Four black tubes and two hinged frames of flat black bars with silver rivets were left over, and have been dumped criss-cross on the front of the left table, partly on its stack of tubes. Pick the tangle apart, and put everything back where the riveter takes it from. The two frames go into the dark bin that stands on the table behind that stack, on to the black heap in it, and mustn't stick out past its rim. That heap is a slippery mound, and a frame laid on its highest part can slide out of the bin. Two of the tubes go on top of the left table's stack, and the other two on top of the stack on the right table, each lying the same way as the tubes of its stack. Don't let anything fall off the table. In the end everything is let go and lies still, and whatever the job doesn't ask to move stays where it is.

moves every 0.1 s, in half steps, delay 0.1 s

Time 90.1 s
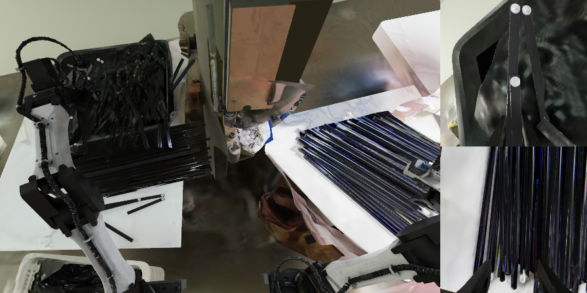C563 R639668298480594528563490577050 L390657383484566573589542481017

L512480537521512506490
L514480536519512506490
L515482530516512504490
L517482526514512503490
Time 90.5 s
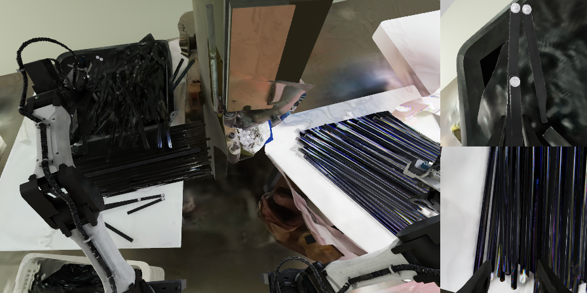C563 R639668298480594528563490577050 L390656385483563576588544482017

L517482526514512503490
L517482526514512503490
L518482524514512503490
L518482524512512503490
L518482524512512503490
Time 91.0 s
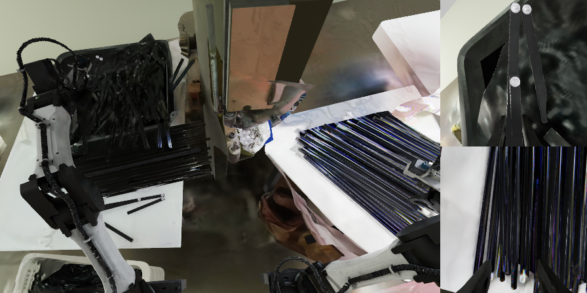C563 R639668298480594528563490577050 L389656385483563576588544482017

L520484522512512503490
L520482522512512501490
L520484522512512501490
L520482522512512503490
L520482522512512501490
L520484522512512501490
L529484529512512503490
L539484534512512501490
L539482534512512501490
L537482534512512503490
L535484532512512503490
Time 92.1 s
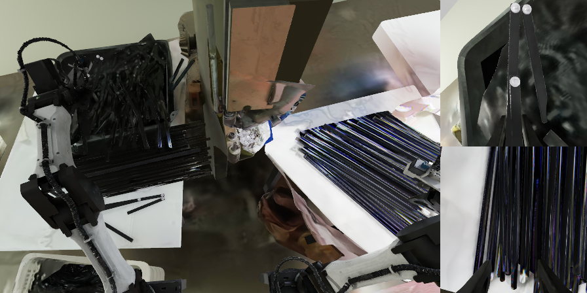C563 R639668298480594528563490577050 L390656386483562576588545482017

L533486532510512501490
L531486529510512501524
L531486529510512501524
L529486529510512501519
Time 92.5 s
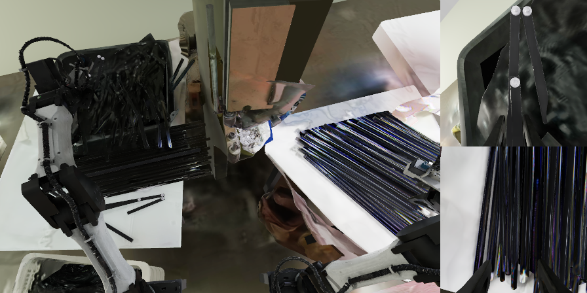C563 R639668298480594528563490577050 L391656386484562576587545482030

L519484526510510501500
L512484523510508501500
L510484523512508501500
L513454513510508501500
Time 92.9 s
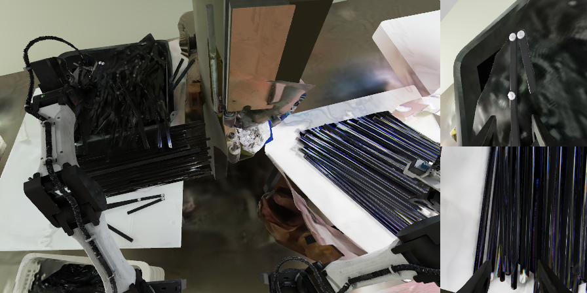C563 R639668298480594528563490577050 L393656387485563577587545481039

L514424503510508501500
L523422476506512505500
L531430455499516508500
L537444429493520509500
